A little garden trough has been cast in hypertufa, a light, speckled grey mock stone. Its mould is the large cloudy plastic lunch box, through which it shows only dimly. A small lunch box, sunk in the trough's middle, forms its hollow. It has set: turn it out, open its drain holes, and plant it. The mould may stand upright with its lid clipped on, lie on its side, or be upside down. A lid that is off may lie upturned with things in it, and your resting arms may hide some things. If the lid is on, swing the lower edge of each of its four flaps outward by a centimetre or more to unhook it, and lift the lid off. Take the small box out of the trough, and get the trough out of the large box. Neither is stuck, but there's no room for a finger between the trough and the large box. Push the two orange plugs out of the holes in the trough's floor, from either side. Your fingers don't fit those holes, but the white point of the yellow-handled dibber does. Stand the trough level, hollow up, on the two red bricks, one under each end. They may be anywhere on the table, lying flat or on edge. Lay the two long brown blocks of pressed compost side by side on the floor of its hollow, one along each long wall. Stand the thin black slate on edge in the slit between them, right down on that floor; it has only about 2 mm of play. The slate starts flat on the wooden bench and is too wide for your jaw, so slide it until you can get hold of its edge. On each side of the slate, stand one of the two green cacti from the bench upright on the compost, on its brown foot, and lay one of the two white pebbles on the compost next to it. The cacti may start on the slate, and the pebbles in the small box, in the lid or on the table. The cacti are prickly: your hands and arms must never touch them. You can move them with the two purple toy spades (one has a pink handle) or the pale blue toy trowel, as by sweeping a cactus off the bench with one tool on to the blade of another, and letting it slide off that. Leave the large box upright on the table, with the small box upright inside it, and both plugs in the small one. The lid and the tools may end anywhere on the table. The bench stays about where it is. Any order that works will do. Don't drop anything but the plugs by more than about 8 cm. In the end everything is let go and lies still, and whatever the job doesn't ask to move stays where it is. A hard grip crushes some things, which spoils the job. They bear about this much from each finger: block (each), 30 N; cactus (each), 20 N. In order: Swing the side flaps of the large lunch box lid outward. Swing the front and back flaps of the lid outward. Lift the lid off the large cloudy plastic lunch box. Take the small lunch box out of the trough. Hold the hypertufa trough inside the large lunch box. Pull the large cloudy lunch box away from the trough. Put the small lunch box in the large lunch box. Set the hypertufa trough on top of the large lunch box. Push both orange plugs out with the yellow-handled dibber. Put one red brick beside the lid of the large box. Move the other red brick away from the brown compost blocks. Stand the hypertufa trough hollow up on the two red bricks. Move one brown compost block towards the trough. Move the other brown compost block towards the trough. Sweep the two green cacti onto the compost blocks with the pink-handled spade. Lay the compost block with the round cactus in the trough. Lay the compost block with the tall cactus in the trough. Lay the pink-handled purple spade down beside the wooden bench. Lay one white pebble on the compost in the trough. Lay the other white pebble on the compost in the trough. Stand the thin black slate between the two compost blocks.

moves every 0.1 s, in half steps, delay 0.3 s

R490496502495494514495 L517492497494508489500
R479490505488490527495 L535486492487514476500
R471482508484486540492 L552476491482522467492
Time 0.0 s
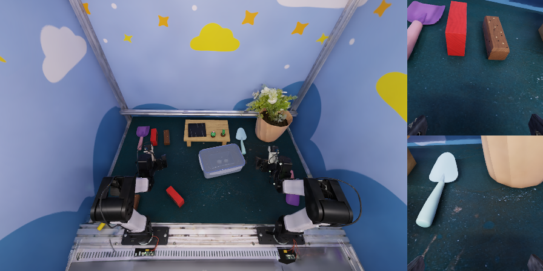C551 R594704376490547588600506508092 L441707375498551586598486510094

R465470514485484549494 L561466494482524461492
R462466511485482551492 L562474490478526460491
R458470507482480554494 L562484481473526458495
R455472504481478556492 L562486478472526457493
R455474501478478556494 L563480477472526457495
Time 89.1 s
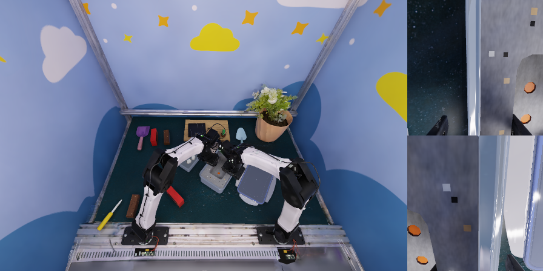C551 R545708350502600508583503444050 L519708367526596511581485444054

R570468437478504474500 L455446551522484515500
R572476436478504474500 L455452551523484513500
R570482437478504474500 L458458551523484513500
R570484437478504474500 L458462551523484513500
R570484437478504474500 L458462551523484513500
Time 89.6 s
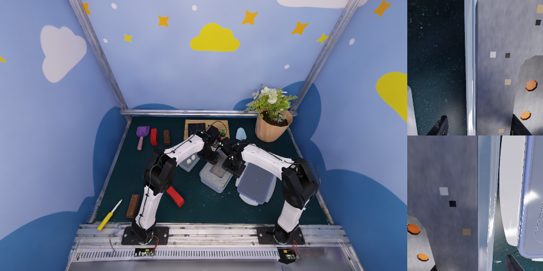C551 R545704350503600508583502444050 L519704367524596510582485444054

R570484437478504474500 L456460552523484513500
R570484437478504474500 L458460551523484513500
R570484437478504474500 L458460551523484513500
R570474437478504474500 L458452551523484513500
R570464437478504474500 L458442551523484513500
R570450437478504474500 L458428551523484513500
R570442437478504474500 L458422551524484512500
R570438437478504474500 L456418549524484512500
R570436437479504475500 L456416549524484512500
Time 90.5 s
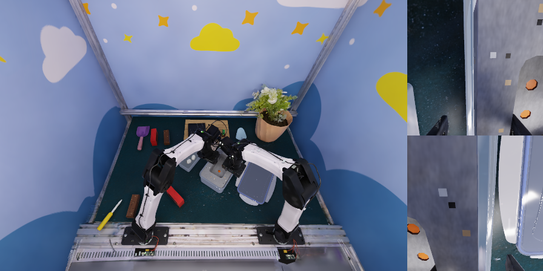C551 R545701350503600507583501444050 L518702367524597510582485444054

R569434438479504475500 L456412547524484512500
R569432438481504477500 L456410547523484513500
R566436439479504475500 L455416545522484512500
R566440439479504475500 L456422544522484512500
R563450439479504475486 L456440541519486512500
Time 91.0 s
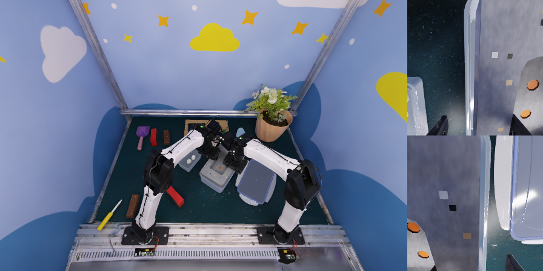C551 R545692350503600507583501444050 L519692368524596511582486444054

R560458442479504475486 L456452541519486512500
R559472440478504474483 L455464540517484514500
R560482439474504473490 L453474538516484515500
R560490439474504473466 L452480540516484515500
R562496437472504471471 L450482541516484515500
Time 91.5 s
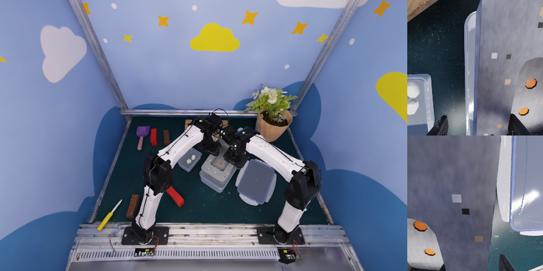C551 R544684352501599510583505444034 L519684369526596513581486444054

R562496437475504471472 L448484541516484515500
R562496437477504472473 L449482543516484515500
R562496437477504472472 L449482543516484515500
R562496437477504472490 L449482543516484515500
R562496437477504472490 L449482543516484515500
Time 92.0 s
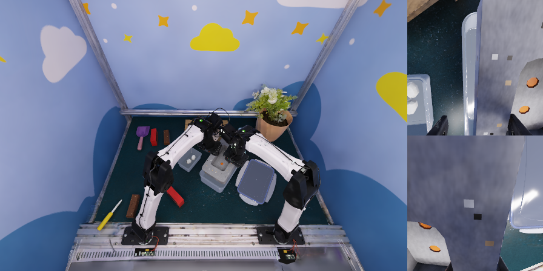C551 R543683352501600509583504444028 L519683368526596513581486443054

R563496439477504472490 L449482543516484515500
R563496439477504472490 L449482543516484515500
R563496439477504472490 L449482543516484515500
R562496437477504472490 L449482543516484515500
R562496437477504472490 L449482543516484515500
R554498449477504481490 L456488538515486514500
R545502460476502488490 L461494535512488511500
R533496471476502497490 L471494528509492508500
R521490478476502505490 L481494520507494504500
R511482486481502512490 L486494512506494503500
R501478493484500517490 L493494504503498500500
R500476492485500516490 L496484502500496500500
R500472489483500515490 L496474499497496497500
R498472490490500510490 L494454500496496493500
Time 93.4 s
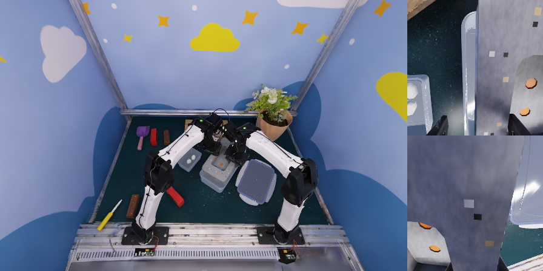C551 R544684352496600499583503444028 L520684369526596513581485443054

R498476490495500509490 L496438502494496489500
R495480487496498507490 L492434503494496489500
R494482489499498507490 L490436499493498490500
R508482483500498508490 L493462490491500495500
R522482474502500510490 L497482486493500499500
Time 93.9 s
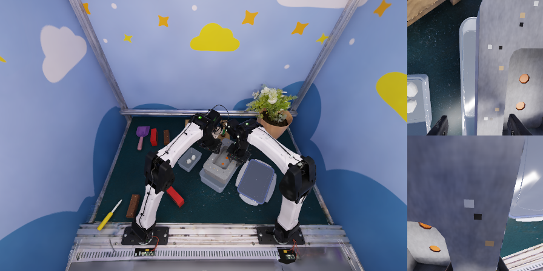C551 R546683351494599492582500443028 L520675370531594512581480445054

R548484457503500508490 L498498484493502502500
R565478446506500508490 L501498490
R547470459507498510490 L503494494
R544470462509496511490 L503490497
R547480459507496510490 L504488498
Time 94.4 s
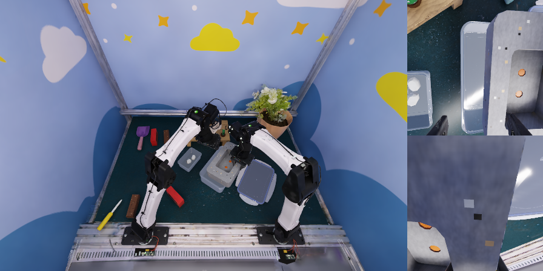C551 R553684346495599488582498442028 L518673369531595508581478446054

R547490456504496507490 L504492498
R555486450504496507490 L500516503506500503495
R556484449507496507490 L493540507512498508495
R552488453506496505490 L489544509513498509500
R554496452504496507490 L491532519524498509500
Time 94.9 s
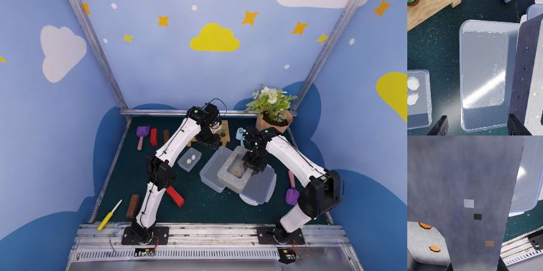C551 R564682339493599490582500442028 L519673369532594508581477446052

R554508452502494507490 L497516527533498506500
R543512458502494507490 L499502521531500505500
R526522467502494507490 L503504520530500506494
R512528478503492508490 L505506521528500505494
R508536483503494508490 L502510516526498505500
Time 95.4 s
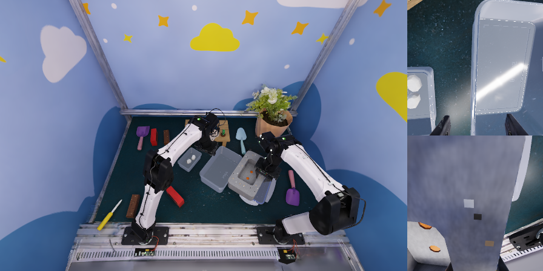C551 R577683330492599490580501441028 L515687369522597510583486446049

R504524490504496507490 L500498514521498504500
R496518496507496507490 L503488514521498501500
R492514500509496508490 L505484513520498499500
R491518497507498507490 L502490507518498501500
R493518496506498508490 L502490504516498501500
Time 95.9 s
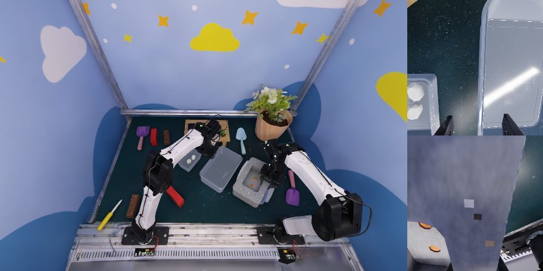C551 R580690327492599488582500443028 L516694371518597517583494445044

R491516497506500508490 L502488504516498501500
R491514497506500508490 L502484504516498501500
R491512497506500508490 L502486504516496501500
R490510496504500507490 L502482504516496501500
R490504496504500507490 L499478504514496500500
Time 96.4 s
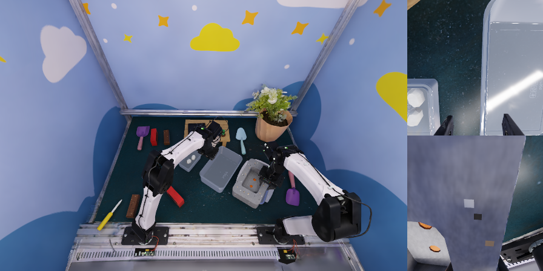C551 R580693327491599488582500443028 L516697371517597520583497444044

R490500496504500507490 L499474504513496498500
R490498496504500507490 L499474504511496497500
R490498493503500506490 L497474503510496498500
R491498492503500506490 L497474503510496498500
R491498492502500507490 L499476501510498498500
